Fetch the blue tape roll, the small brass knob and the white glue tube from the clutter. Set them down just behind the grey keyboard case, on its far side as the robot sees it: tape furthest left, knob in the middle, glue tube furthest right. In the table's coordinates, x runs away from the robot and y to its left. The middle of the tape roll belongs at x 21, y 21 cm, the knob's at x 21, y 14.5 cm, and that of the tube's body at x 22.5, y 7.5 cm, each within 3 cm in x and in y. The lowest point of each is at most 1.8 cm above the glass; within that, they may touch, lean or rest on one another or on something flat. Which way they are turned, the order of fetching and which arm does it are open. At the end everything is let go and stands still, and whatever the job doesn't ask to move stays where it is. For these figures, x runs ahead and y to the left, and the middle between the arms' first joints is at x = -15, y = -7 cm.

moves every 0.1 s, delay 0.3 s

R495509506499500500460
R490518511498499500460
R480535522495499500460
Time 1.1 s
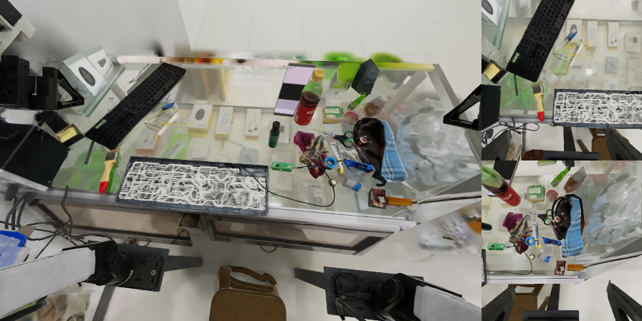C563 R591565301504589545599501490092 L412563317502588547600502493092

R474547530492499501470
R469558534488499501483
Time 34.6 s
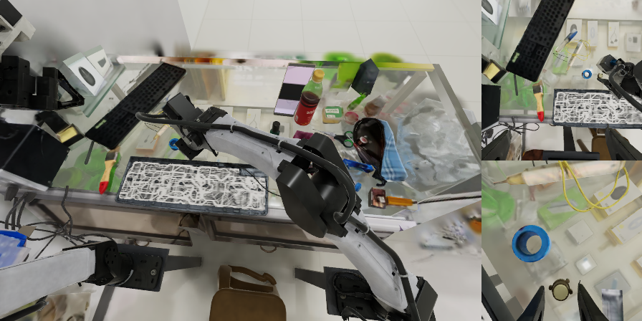C563 R453635336459584535565500576031 L412563317502588547600502493092

R499485500501499502500
R498471501503499504500
R497452502505499506500
R496434503507499508500
R500425500507499508500
R503423497507499508500
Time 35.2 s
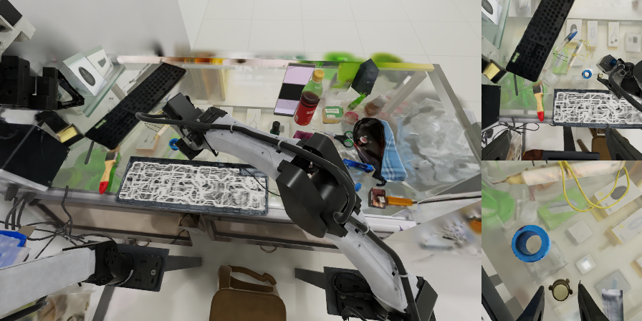C563 R453635335459584535565500576032 L412563317502588547600502493092

R504436495505499506500
R506453494504499504500
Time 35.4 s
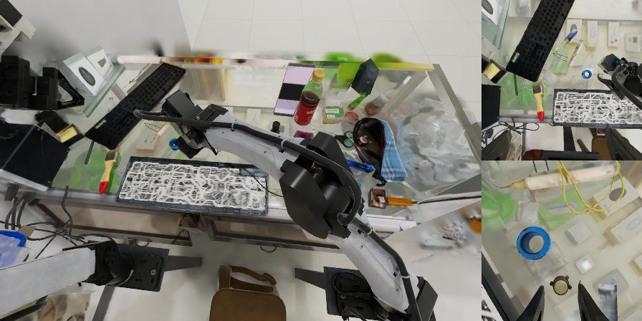C563 R454630335459584536565500576032 L412563317502588547600502493092

R505472495502499503500
R504482496
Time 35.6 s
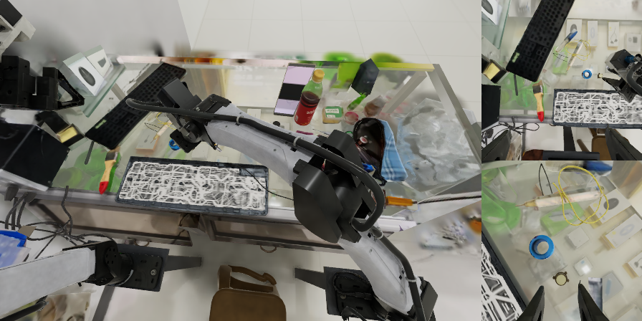C563 R454620335456581538565500576032 L412563317502588547600502493092

R504485496
R503484497
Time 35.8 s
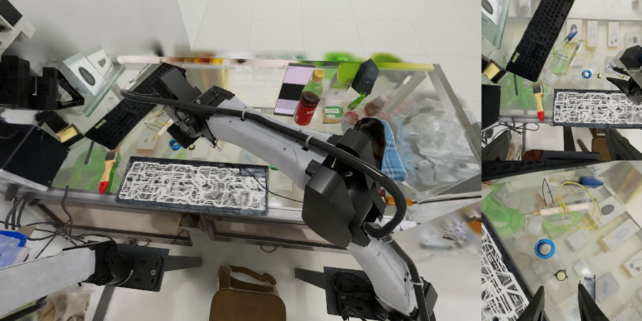C563 R454615335454580539565500576032 L412563317502588547600502493092

R503483497
R502481498
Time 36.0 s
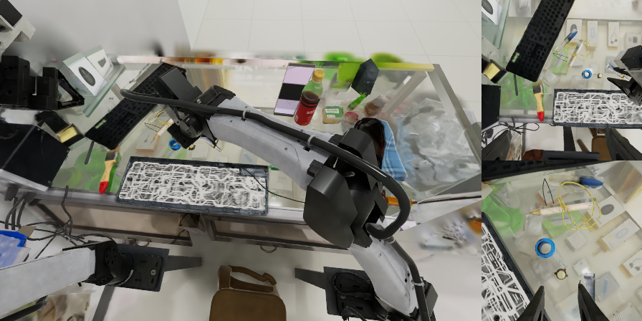C563 R454615335455580539565500576032 L412563317502588547600502493092

R501482499
R501488500
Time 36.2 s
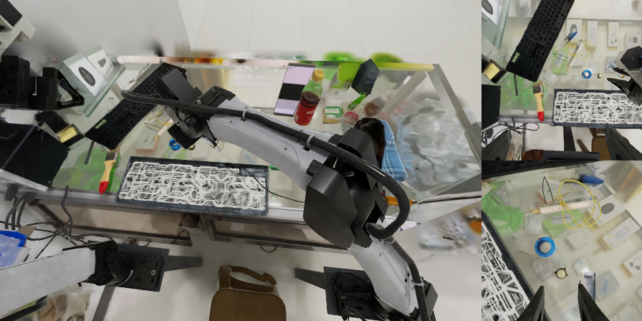C563 R455616334455580539565500576032 L412563317502588547600502493092

R501496500
R501502500
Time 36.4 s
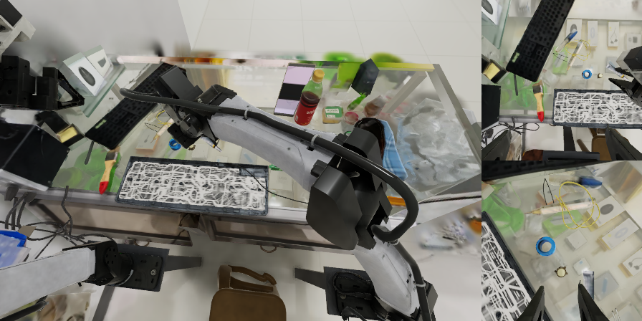C563 R455613334454580539565499576032 L412563317502588547600502493092

R500504500
R500503500
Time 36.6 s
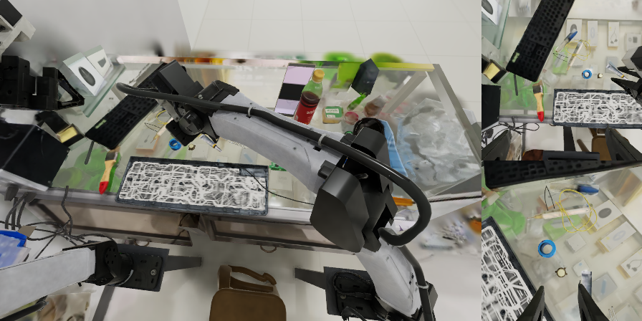C563 R455610334453578540565499576032 L412563317502588547600502493092

R500503500
R500503500
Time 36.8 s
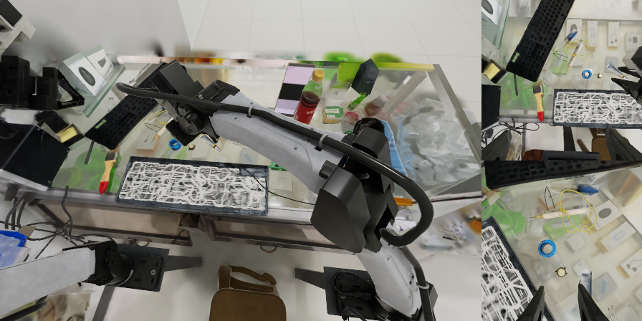C563 R455610334453578540565500576032 L412563317502588547600502493092

R500503500
R500503500
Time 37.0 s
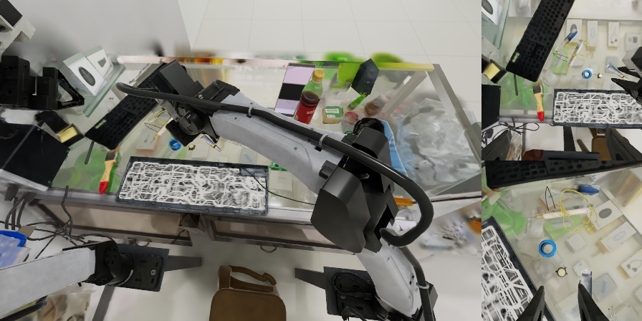C563 R455610334453578540564500577032 L412563317502588547600502493092

R500503500
R500503500
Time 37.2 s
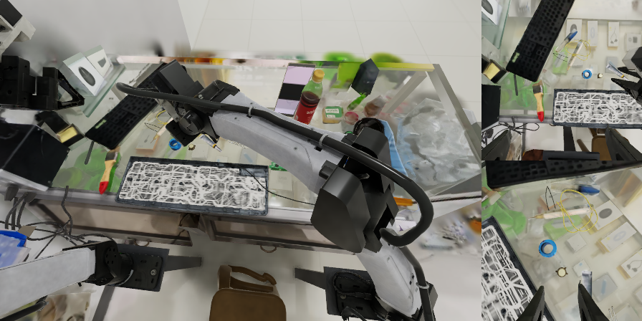C563 R455610334453578540564500577032 L412563317502588547600502493092

R500503500
R500503500
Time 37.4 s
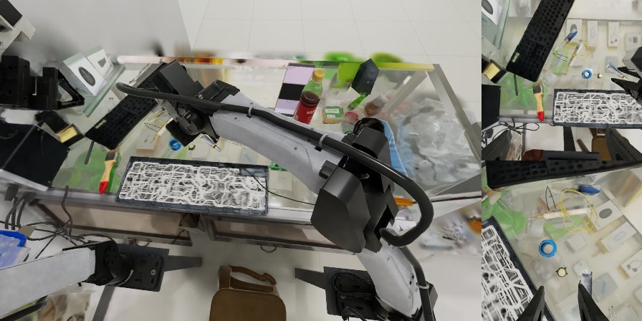C563 R455610334453578540564500577032 L412563317502588547600502493092

R500503500
R500503500
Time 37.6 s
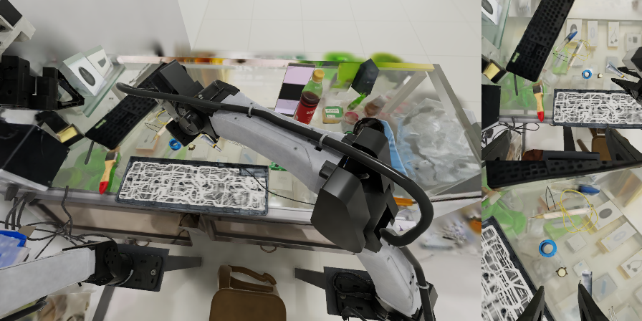C563 R455610334453578540564500577032 L412563317502588547600502493092

R500503500
R500502500
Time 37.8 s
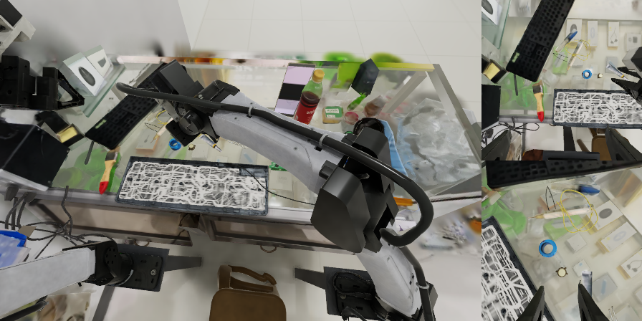C563 R455610334453578540564500577032 L412563317502588547600502493092

R500502500
R500502500
R500502500
R500502500
R500502500
done
